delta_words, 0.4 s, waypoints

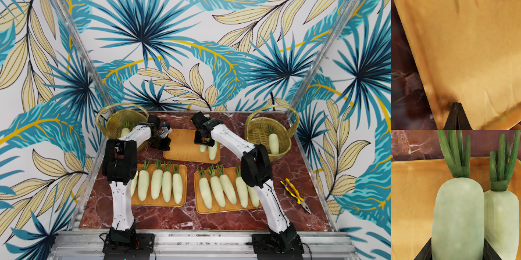R 48 826 566, -5 93 36, 99 10 -12, 49. L -146 872 550, 40 90 15, 88 -34 -33, 0. Camera 889, 0 79 62, 100 -1 0

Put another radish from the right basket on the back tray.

R left 5 near 4 tipaway 1 ccw 1 close 22 L left 7 down 25 near 15 tipnear 4 ccw 1 tipleft 2
